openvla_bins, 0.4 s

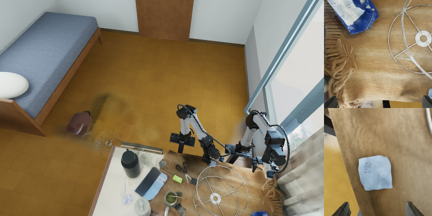R 365 398 1502, 30 68 67, -49 71 -51, 64. L 605 391 1196, -10 89 44, -97 -18 14, 93. Camera 1500, 0 -59 -81

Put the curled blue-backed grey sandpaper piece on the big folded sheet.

143 136 129 128 128 128 173 128 128 128 128 128 128 255
